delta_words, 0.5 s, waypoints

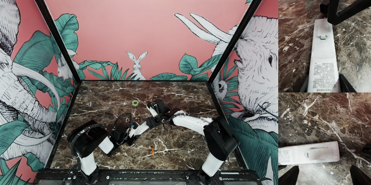R 90 831 439, -32 88 34, 83 9 55, 87. L -19 887 380, 64 54 54, 64 1 -77, 48. Camera 903, 0 77 63, 100 0 0

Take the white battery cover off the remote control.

R left 19 up 7 away 5 tipnear 16 cw 43 tipright 2 close 10 L left 2 down 7 near 2 tipnear 1 tipleft 1 close 44
